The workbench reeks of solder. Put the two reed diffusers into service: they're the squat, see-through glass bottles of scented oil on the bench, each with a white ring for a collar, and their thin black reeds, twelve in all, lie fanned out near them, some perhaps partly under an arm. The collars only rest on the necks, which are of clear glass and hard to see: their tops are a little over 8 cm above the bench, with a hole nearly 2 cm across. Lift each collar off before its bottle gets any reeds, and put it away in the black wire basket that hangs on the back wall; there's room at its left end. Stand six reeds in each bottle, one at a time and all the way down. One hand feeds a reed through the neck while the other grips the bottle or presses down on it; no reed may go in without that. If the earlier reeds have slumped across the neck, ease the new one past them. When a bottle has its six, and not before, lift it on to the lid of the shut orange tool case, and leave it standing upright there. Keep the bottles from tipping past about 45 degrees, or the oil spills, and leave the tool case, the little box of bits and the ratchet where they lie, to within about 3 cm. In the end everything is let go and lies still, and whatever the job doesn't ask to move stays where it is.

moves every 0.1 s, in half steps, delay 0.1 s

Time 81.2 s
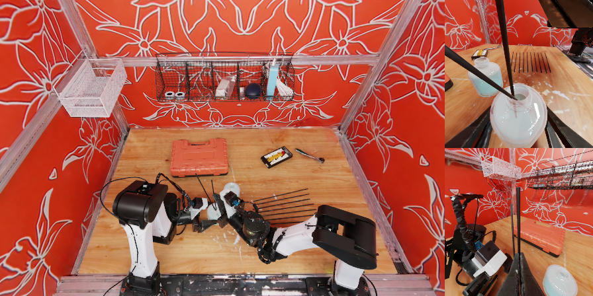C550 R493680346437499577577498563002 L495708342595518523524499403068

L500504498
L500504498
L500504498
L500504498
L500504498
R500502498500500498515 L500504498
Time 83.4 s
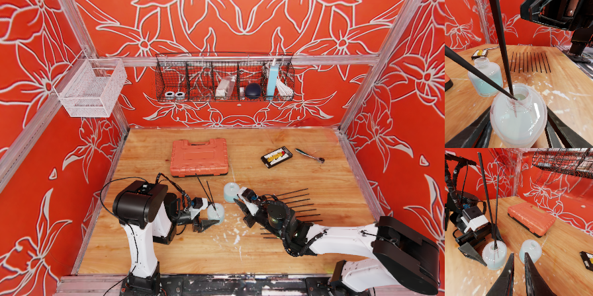C550 R515687347432530567565480574016 L495708342595518523524499403068

R540540504478460449500 L500504498
R541536502478460449500 L500504498
R545536501476460452500 L500504498
R549538498476462452500 L500504498
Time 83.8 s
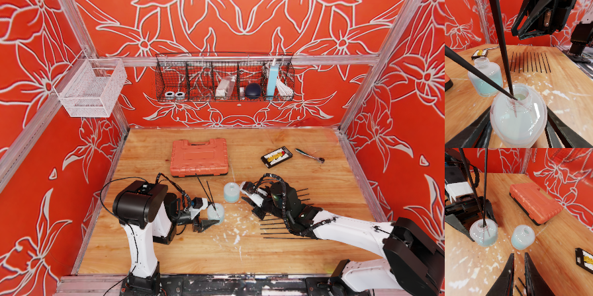C550 R522691352434551555549473583016 L495708342595518523524499403068

R551546498474462450500 L500504498
R552552496473462448500 L500504498
R556550495473462448500 L500504498
R558544495474464450500 L500504498
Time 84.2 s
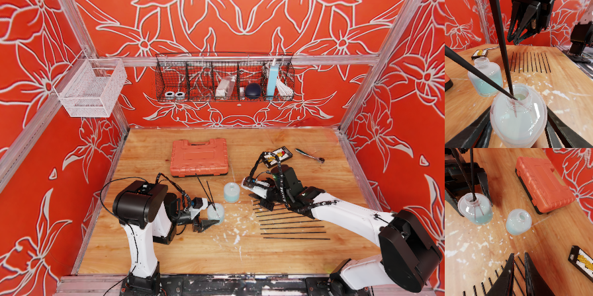C550 R529696356441568543532471590016 L495708342595518523524499403068

R560540496472464453500 L500504498
R562538496472466453500 L500504498
R564538493472466453500 L500504498
R568536493472468453500 L500504498
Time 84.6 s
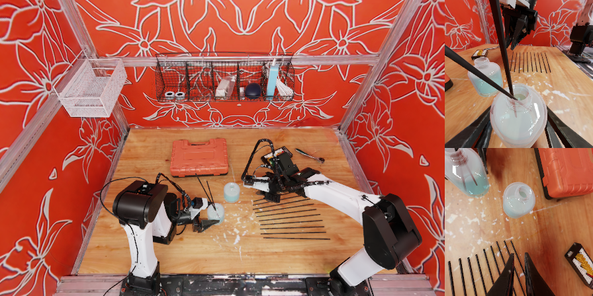C550 R538702362456586527510474596016 L495708342595518523524499403068

R570536494472470451500 L500504498
R575534497471472449500 L500504498
R577534497471472449500 L500504498
R576532495474474450500 L500504498
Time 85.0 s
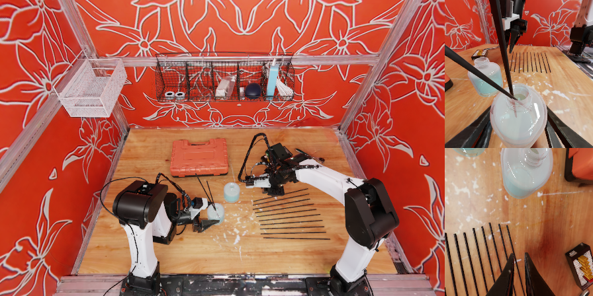C550 R545707367474595516492482598016 L495708342595518523524499403068

R564522485476480460500 L500504498
R553522479480484469500 L500504498
R542520477481490477500 L500504498
R537522482484492481500 L500504498
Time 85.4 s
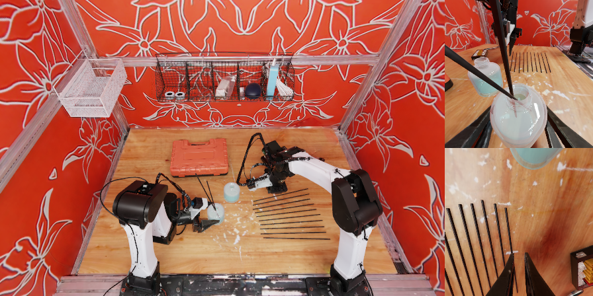C550 R551712368489599509480489597016 L495708342595518523524499403068

R532520486485494485500 L500504498
R530514486486496489500 L500504498
R526510487486498491500 L500504498
R524508487488498490500 L500504498
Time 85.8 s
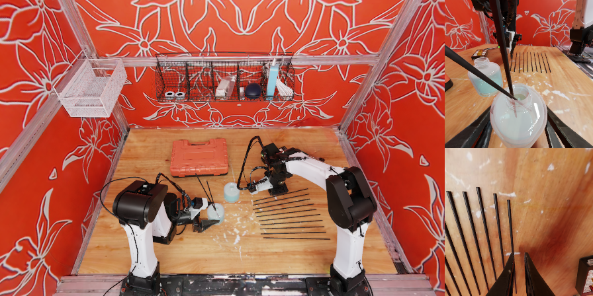C550 R553715369494600507477492597016 L495708342595518523524499403068

R524508487488498490500 L500504498
R524508485486498491500 L500504498
R520504486486500493500 L500504498
R517500484489502494500 L500504498
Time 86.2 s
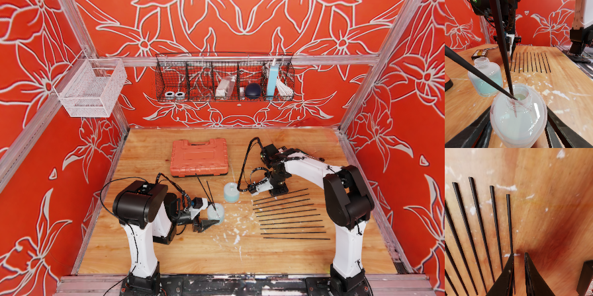C550 R554717369497600506475493597016 L495708342595518523524499403068

R517494482489502496500 L500504498
R517494482489502496500 L500504498
R516494480487502496500 L500504498
R516494480487502496500 L500504498
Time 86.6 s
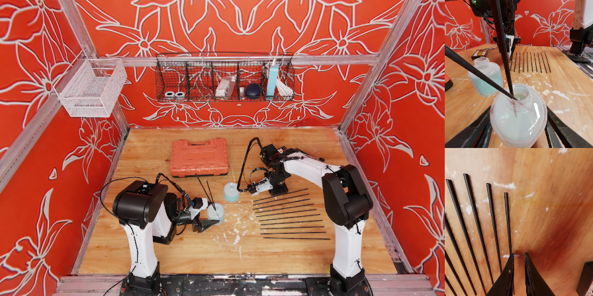C550 R555718370498600506475494597016 L495708342595518523524499403068

R515494481489502498500 L500504498
R509498482489500498500 L500504498
R505500485492500500500 L500504498
R500498490 L500504498
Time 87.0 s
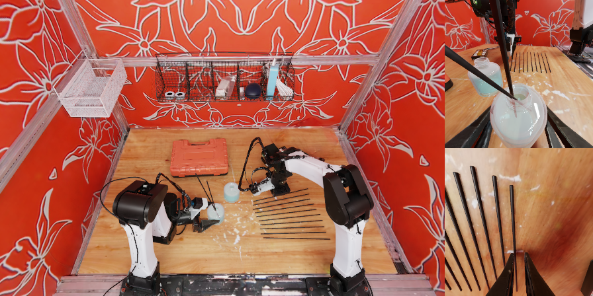C550 R557717368500600503475497597016 L495708342595518523524499403068

R497500496 L500504498
L500504498
L500504498
L500504498
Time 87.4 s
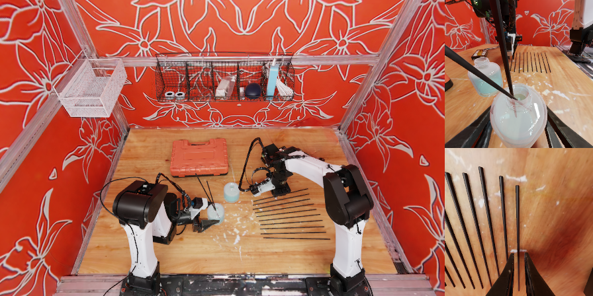C550 R557717367500600501475499597016 L495708342595518523524499403068

L500504498
L500504498
L500504498
R500506502 L500504498
R500512502 L500504498
R500518500 L500504498
R500522500 L500504498
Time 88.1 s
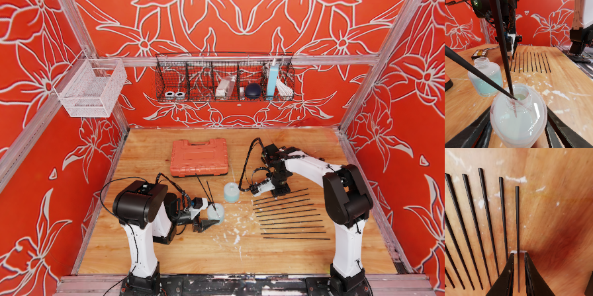C550 R557717367499600500475499597016 L495708342595518523524499403068

R502520498 L500504498
R501518496 L500504498
R501514496 L500504498
R501512496 L500504498
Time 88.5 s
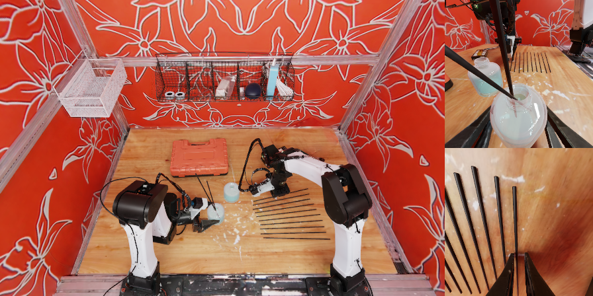C550 R556719368499600501475499597016 L495708342595518523524499403068

R503512493 L500504498
R503512493 L500504498
R503508493 L500504498
L500504498
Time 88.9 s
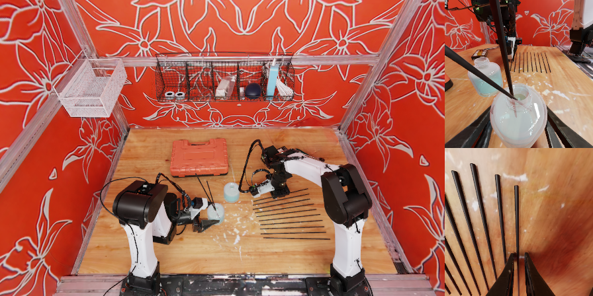C550 R557720367499600501475499597016 L495708342595518523524499403068

L500504498
L500504498
R500502500500500500485 L500504498
R500502500500500500484 L500504498
R501502494498500498495 L500504498
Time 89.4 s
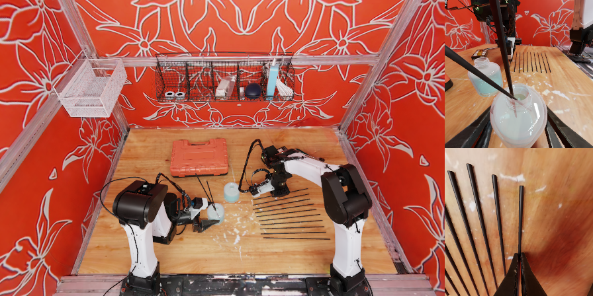C550 R556720368499600502476498597004 L495708342595518523524499403068

R503502493 L500504498
R503502493 L500504498
R503502493 L500504498
R503502493 L500504498
R503502493 L500504498
R503482493499500494499 L500504498
R503462493500500490499 L500504498
R505422495500502492499 L500504498
R503384504504502497499 L500504498
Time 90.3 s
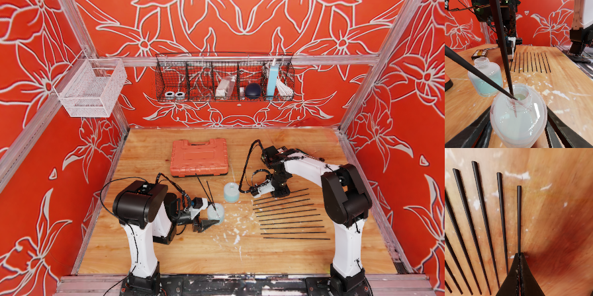C550 R557719366501600499475501597002 L495708342595518523524499403068

R478368514511510514499 L500504498
R462368514518518527499 L500504498
R449374508518524539499 L500504498
R443378509519526545499 L500504498
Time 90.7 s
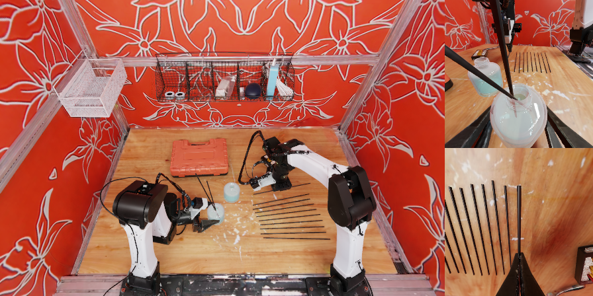C550 R555706367496600501479498598002 L495708342595518523524499403068

R438378514522528551499 L500504498
R436376517525530552499 L500504498
R434374519527530554499 L500504498
R436378517527530556499 L500504498
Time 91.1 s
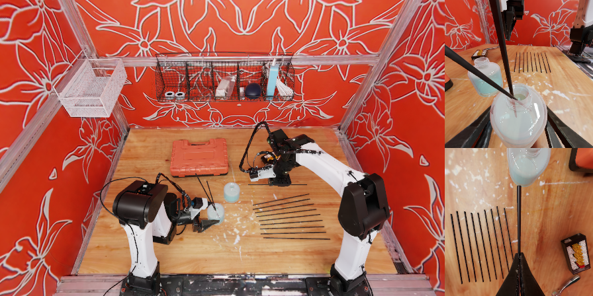C550 R547692367475596510494488599002 L495708342595518523524499403068

R437384512525530556499 L500504498
R436388509525530556499 L500504498
R433386509525530556499 L500504498
R430384508528528558499 L500504498
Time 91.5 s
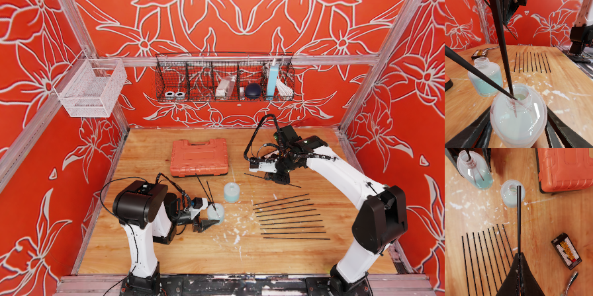C550 R542684365460590519509483598002 L495708342595518523524499403068

R427384504530528559499 L500504498
R429384502531530561499 L500504498
R426384498531530561499 L500504498
R426380498533530563499 L500504498
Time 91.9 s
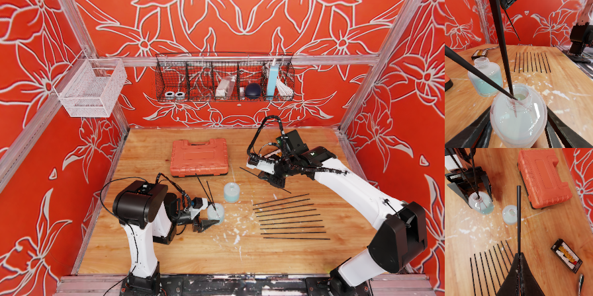C550 R534676362447579531526480595002 L495708342595518523524499403068

R424382497533532563499 L500504498
R425384494535534562499 L500504498
R425384494535536564499 L500504498
R427384492536538566499 L500504498
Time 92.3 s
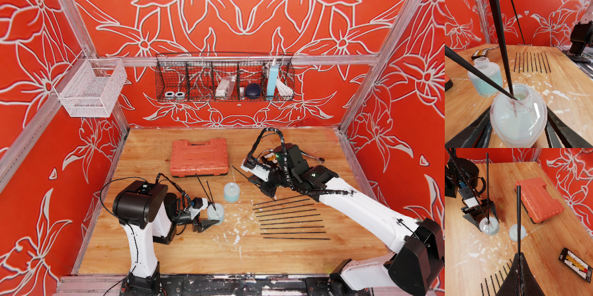C550 R523672355436564542539481590002 L495708342595518523524499403068

R431382491536540568499 L500504498
R433378489536542570499 L500504498
R438376488537544572499 L500504498
R442374485536546577499 L500504498
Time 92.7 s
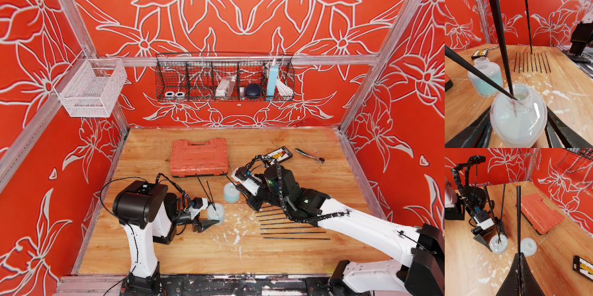C550 R511671347431549553552482584002 L495708342595518523524499403068

R450374483534546579499 L500504498
R456376486532544577499 L500504498
R471386498526538568499 L500504498
R479404518520532559499 L500504498
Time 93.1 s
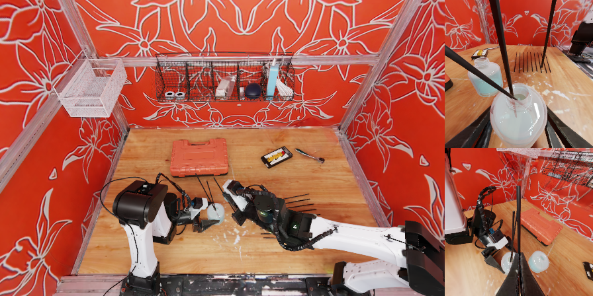C550 R501667339430528566565485575002 L495708342595518523524499403068

R484414532516528552499 L500504498
R484424532513522544499 L500504498
R482428524512516540499 L500504498
R483424518512512538499 L500504498
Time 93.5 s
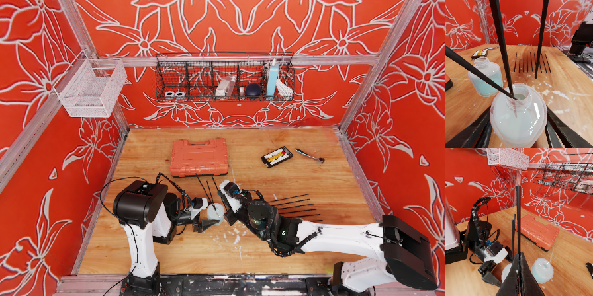C550 R497667342435518574573488567002 L495708342595518523524499403068

R484420513512510538499 L500504498
R484420513511510536499 L500504498
R482420512511510536499 L500504498
R480420514511510536499 L500504498
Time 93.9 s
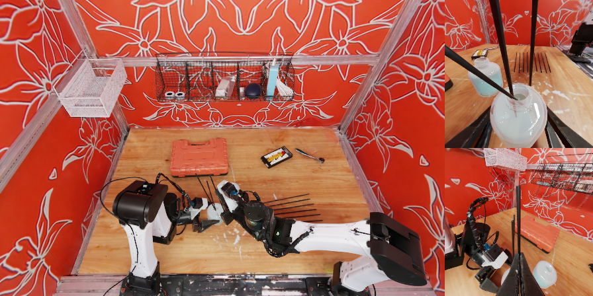C550 R495669343436516575575489566002 L495708342595518523524499403068

R484416511509508537499 L500504498
R487408507509506537499 L500504498
R489404504509504537499 L500504498
R488404502509502537499 L500504498
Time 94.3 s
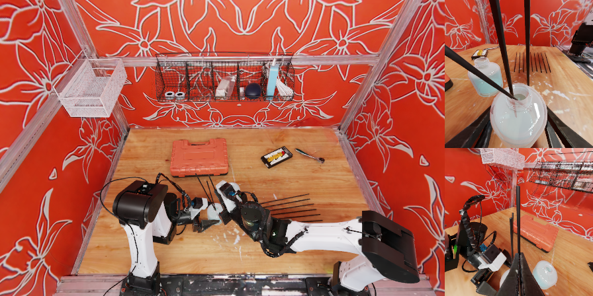C550 R495671344438515577576488564002 L495708342595518523524499403068

R486404503509502537499 L500504498
R486404503509502537499 L500504498
R488410502509502535499 L500504498
R492424500508500531499 L500504498
R498450498506500521499 L500504498
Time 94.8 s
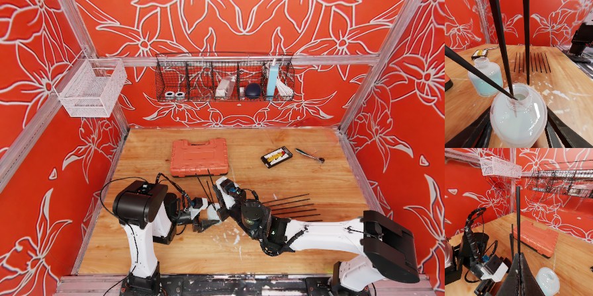C550 R492661345438505578578496563002 L495708342595518523524499403068

R504482501504502507499 L500504498
R506496501 L500504498
R506504501 L500504498
R504506499 L500504498
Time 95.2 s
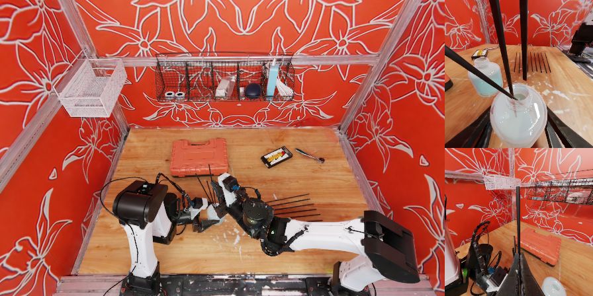C550 R492658345437501578578499563002 L495708342595518523524499403068

R504506499 L500504498
R504506499 L500504498
R504506499 L500504498
R504508499 L500504498
R502510500 L500504498
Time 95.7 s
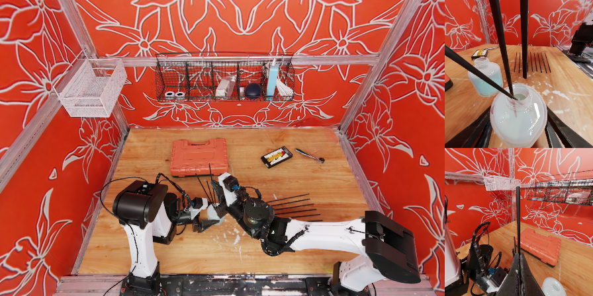C550 R492657345437500578578500563002 L495708342595518523524499403068

R502512500 L500504498
R502512500 L500504498
R502510502 L500504498
R502508500 L500504498
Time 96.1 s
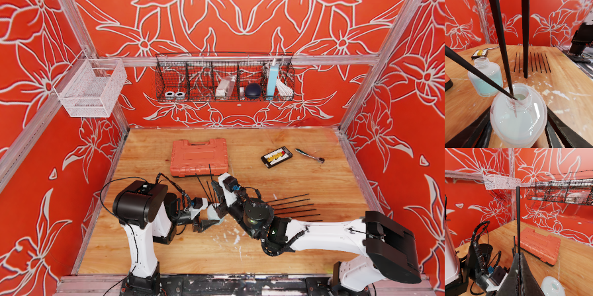C550 R492658345438502578578498562002 L495708342595518523524499403068

R500504500 L500504498
L500504498
L500504498
L500504498
R496504503 L500504498
R495510503 L500504498
R491514504 L500504498
R489516506 L500504498
R491522506 L500504498
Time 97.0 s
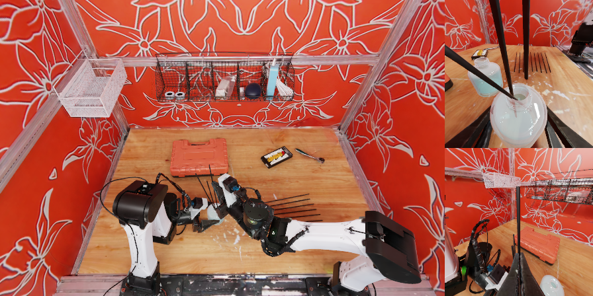C550 R492659345438502578578498562002 L495708342595518523524499403068

R491526504 L500504498
R493526504 L500504498
R493528504 L500504498
R495526503 L500504498
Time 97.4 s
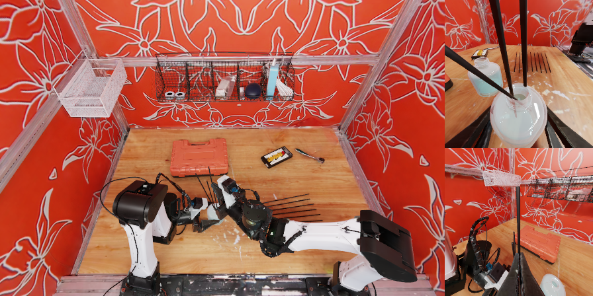C550 R492662345438503578578498562002 L495708342595518523524499403068

R495522503 L500504498
R495516503 L500504498
R493512504 L500504498
R493512504 L500504498
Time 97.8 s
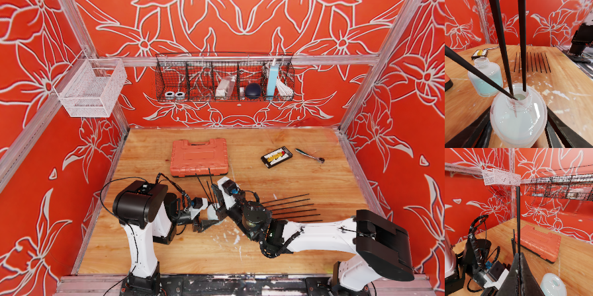C550 R492663345438502578578498562002 L495708342595518523524499403068

R495512503 L500504498
R495512503 L500504498
R495510503 L500504498
R496506503 L500504498
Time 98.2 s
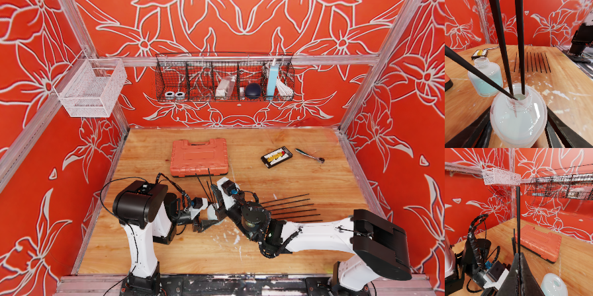C550 R491664345438502578578498562002 L495708342595518523524499403068

L500504498
L500504498
L500504498
R505500503 L500504498
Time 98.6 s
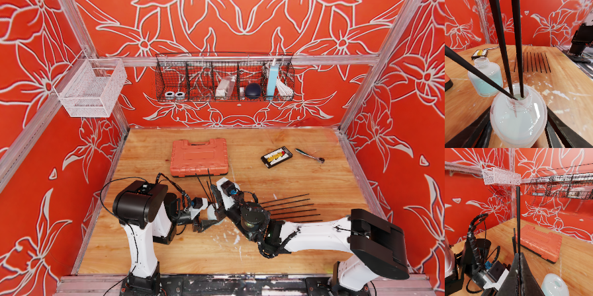C550 R491665345438502578578498562002 L495708342595518523524499403068

R511500506 L500504498
R511500506 L500504498
R509494506503500504499 L500504498
R508488509505500507499 L500504498
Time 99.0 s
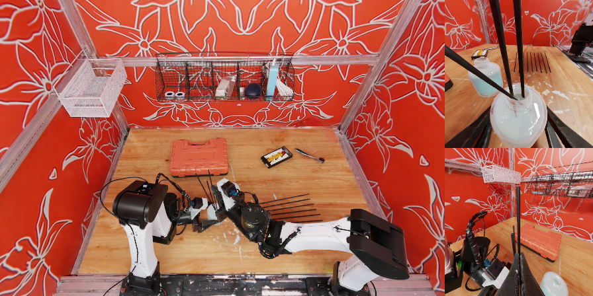C550 R492666345438503578578498562002 L495708342595518523524499403068

R505486507505498507499 L500504498
R503490505503498505499 L500504498
R501502504 L500504498
R498512502 L500504498
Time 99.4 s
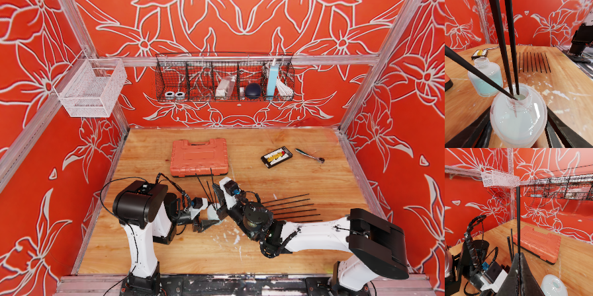C550 R493664346438499579579499562002 L495708342595518523524499403068

R498520502 L500504498
R500520502 L500504498
R500516500 L500504498
R500514500 L500504498
